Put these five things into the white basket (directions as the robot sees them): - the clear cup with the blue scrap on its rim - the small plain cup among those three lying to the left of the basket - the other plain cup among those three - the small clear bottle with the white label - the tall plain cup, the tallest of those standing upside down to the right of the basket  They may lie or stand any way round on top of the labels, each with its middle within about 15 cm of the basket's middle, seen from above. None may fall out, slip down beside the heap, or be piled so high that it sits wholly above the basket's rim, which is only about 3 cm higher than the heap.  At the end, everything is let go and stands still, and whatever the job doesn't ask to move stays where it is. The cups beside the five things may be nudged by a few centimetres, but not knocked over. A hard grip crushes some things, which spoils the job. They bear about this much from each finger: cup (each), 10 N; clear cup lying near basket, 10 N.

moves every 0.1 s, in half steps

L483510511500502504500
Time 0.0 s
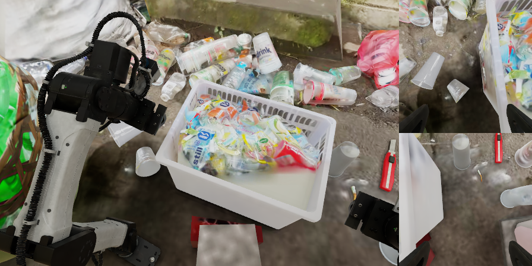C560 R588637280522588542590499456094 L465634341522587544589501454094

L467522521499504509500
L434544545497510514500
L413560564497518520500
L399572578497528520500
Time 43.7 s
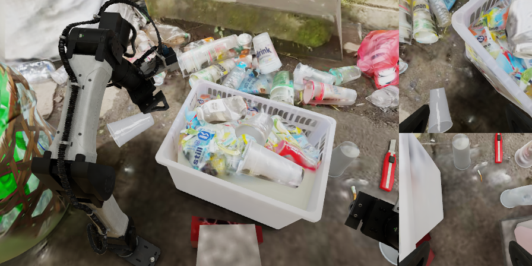C560 R588637280522588542590499456094 L468641359542588521548498412092

L366628554487478533500
L375634564491484531500
L379640569491488531500
L380648572488490530500
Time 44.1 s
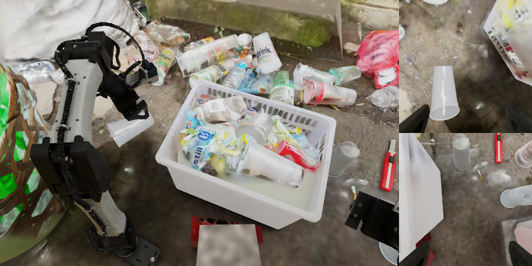C560 R588637280522588542590499456094 L451660365531594516556496417092

L392634564490492530500
L405618554491494527500
L425590540493498522500
L440570532496498519500
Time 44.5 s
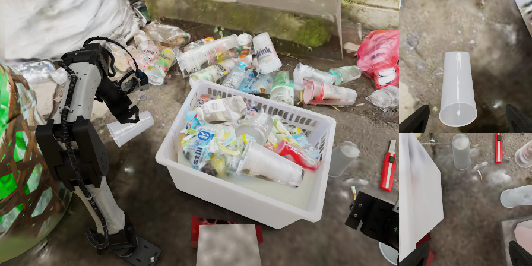C560 R588637280522588542590499456094 L439675371523597513559497419092

L457550521497498514500
L468538512496498512500
L476532509495498510500
L477530507493498509500
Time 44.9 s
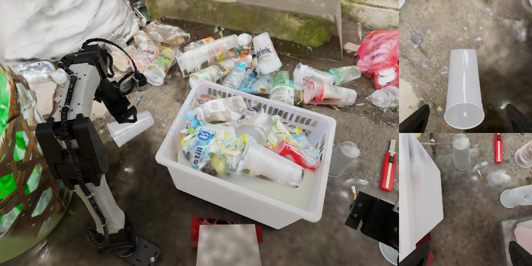C560 R588637280522588542590499456094 L438677372521597514559499419092

L476530505493498509500
L478530504493498509500
L481524505494498507500
L486514503498498505500
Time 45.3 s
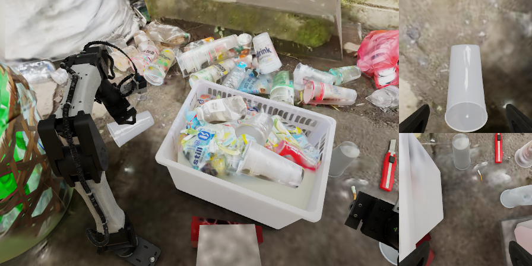C560 R588637280522588542590499456094 L436680373518598511559498419092

L493504503
L496498501
hold
hold
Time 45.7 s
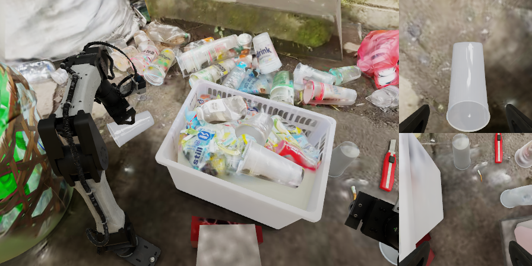C560 R588637280522588542590499456094 L435681373517598511559499420092

hold
L503518501
L505540502498500501500
L510574503496500501500
L511598506497500503500
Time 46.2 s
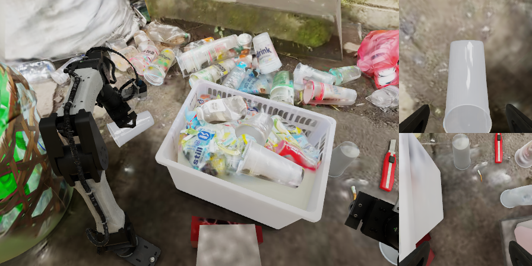C560 R588637280522588542590499456094 L435687372516598510560498420092

L513600512
L513592516500498504500
L515562522503498503496
L514546520505498502500
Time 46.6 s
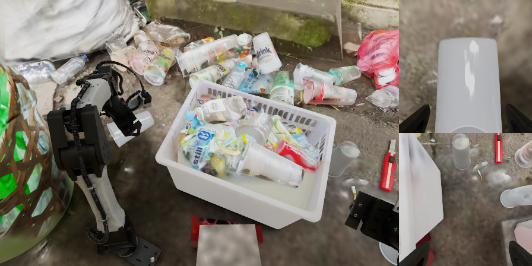C560 R588637280522588542590499456094 L435701373515599509559498419090

L510526515504498500495
L509516507503498501495
L510510503500498500495
L510510498498498501495
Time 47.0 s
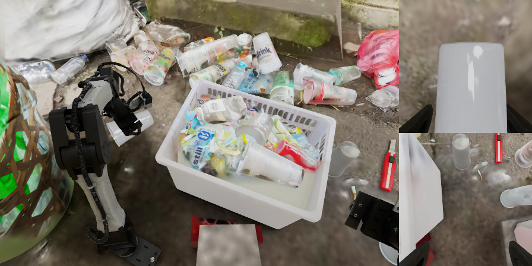C560 R588637280522588542590499456094 L435702374514598511559500420084

L512508498497498499495
L512508498497498499495
L509508496497500499495
L507506497497500499495
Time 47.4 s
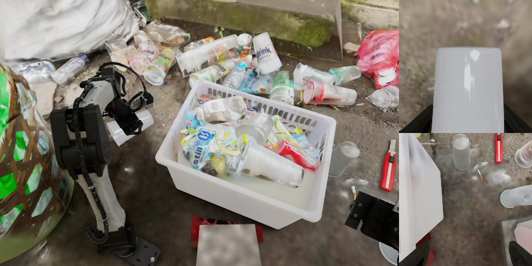C560 R588637280522588542590499456094 L436703374514598510560500420078

L503504497497500499495
L503504497497500499495
L503504497498500501495
L502504499498500501509
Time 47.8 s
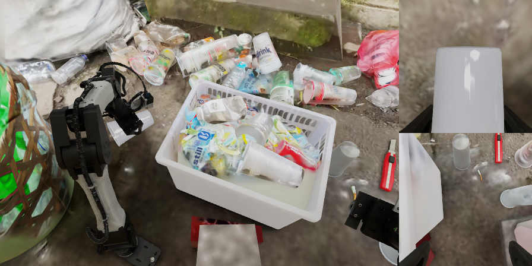C560 R588637280522588542590499456094 L436703374514598510560500420077

L502504499
L501504497
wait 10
L506480493502502499500
L512458487506504500500
L527410477513508501500
L539362463520512503500
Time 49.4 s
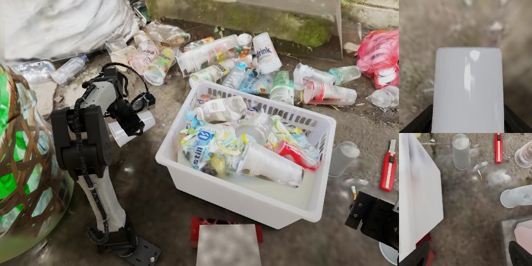C560 R588637280522588542590499456094 L439701372514599510558500419077

L547314456529514504500
L545282457538514504500
L542280449537514503500
L541288445536514503500
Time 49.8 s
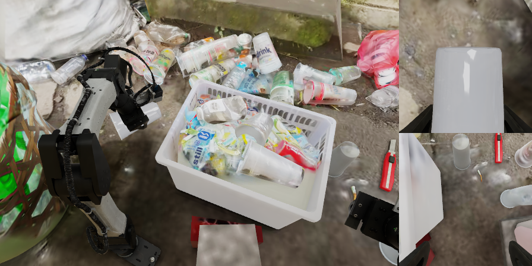C560 R588637280522588542590499456094 L448676367514596523550513415077

L543290445535516501500
L545292440537516501500
L553302428535522501500
L562314416533528502500
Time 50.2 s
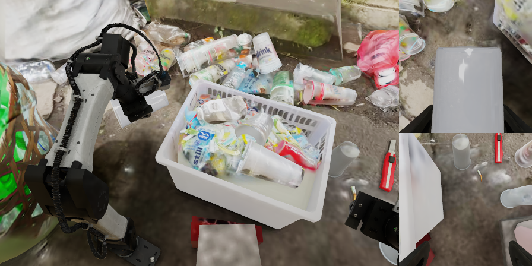C560 R588637280522588542590499456094 L458651362516593534540525412077

L564346411526530501500
L558374413522530502500
L539406425516524502500
L523424437516518502500
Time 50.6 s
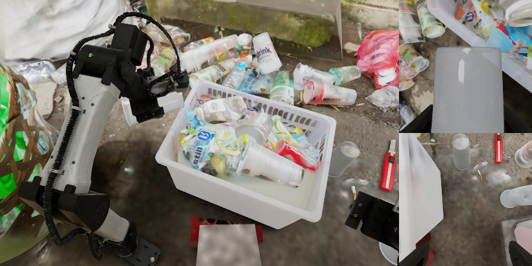C560 R588637280522588542590499456094 L470639353521591535525529408077

L503436454515510501500
L491442467516504498500
L485440473518502497500
L487438477520502496500
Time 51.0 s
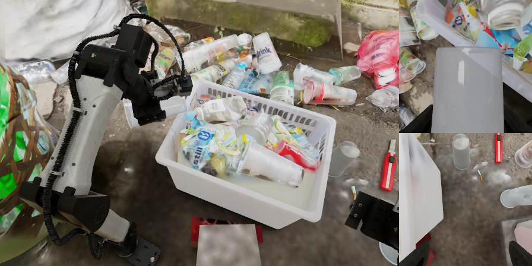C560 R588637280522588542590499456094 L471639350521592532522528407077

L488438479522502496500
L488440481522500496500
L488446481520500496500
L492460486514500497500
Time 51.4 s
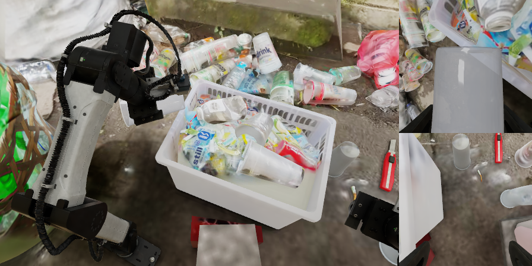C560 R588637280522588542590499456094 L470632348522589539522535409077

L495482493506500498500
hold
L500508504
L500508504
L500508504
L500508504
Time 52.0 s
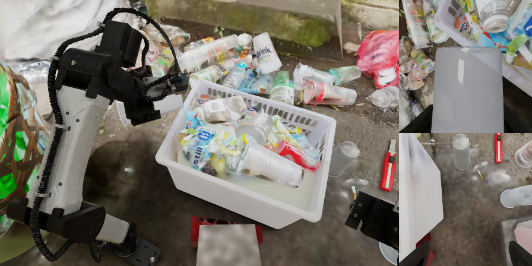C560 R588637280522588542590499456094 L470630347523588541522537410077

L501508504
L501508504
L501508504
L501506504
L503506503
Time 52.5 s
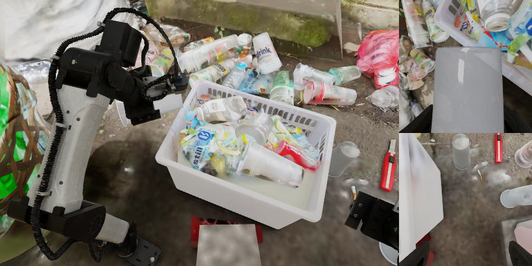C560 R588637280522588542590499456094 L470631348523588541522536410077

L503504501
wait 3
L520496486503510501500
L541492473505520502500
L578486446506538504500
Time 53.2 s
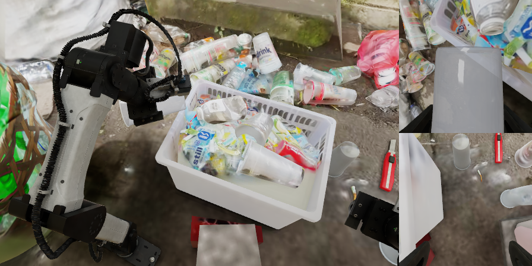C560 R588637280522588542590499456094 L473631346524589539517536408077

L606480425509554507500
L618482407506562510500
L616486401505564513500
L603502411500558517500
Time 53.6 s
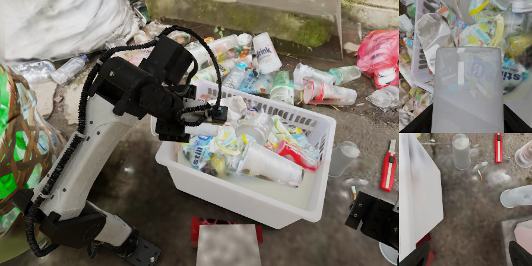C560 R588637280522588542590499456094 L495630331534589529483536408077

L594526423495552519500
L557556452489532521500
L524568473490516519500
L500558489497504514500
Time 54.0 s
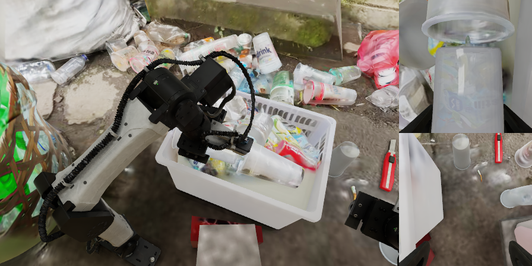C560 R588637280522588542590499456094 L505640322528595514463524410077

L500540500502502506500
L505508507509500496517
L505490507512500493517
L502484506512500493510
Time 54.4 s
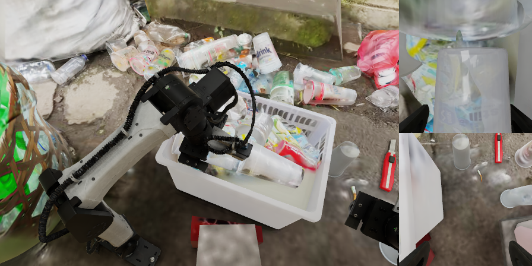C560 R588637280522588542590499456094 L505646322526596511462521410093

L501482504513500495500
L499482503511500496500
L498482501511500496500
L497484499509502496500
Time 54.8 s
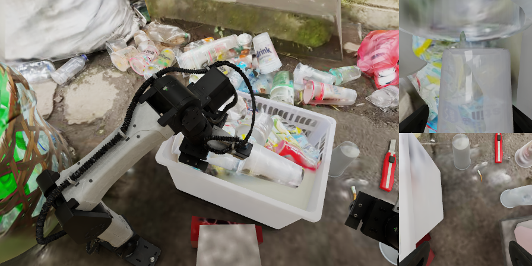C560 R588637280522588542590499456094 L505645323527595514462524410093

L497488499506502498500
L499496503
hold
hold
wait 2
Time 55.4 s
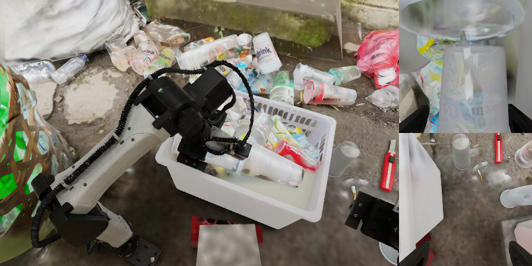C560 R588637280522588542590499456094 L505643323528595516462526411093

hold
hold
hold
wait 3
R511506500497512499500 L491482499502492493500
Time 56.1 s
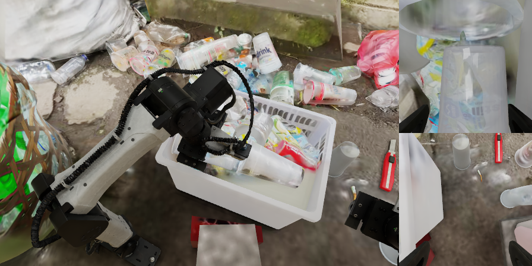C560 R588637280522588542590499456094 L505643323528595516462527411094

R523514498495524498500 L478464500504486488500
R546528497492548495500 L454424497507474474500
R568542497488568492500 L429384493513462461500
R584554502490584487494 L411350485516452449500
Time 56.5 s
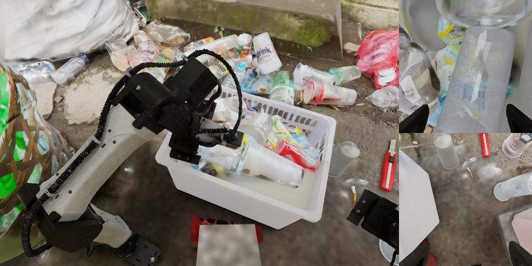C560 R593641279530590533579496439093 L499634326535590526476536410094

R594556500492594479494 L406342472515450445500
R598552498499598470495 L410374477506446450500
R602546497505600464500 L418408489497444458500
R603544494511600457500 L428470519485438472500
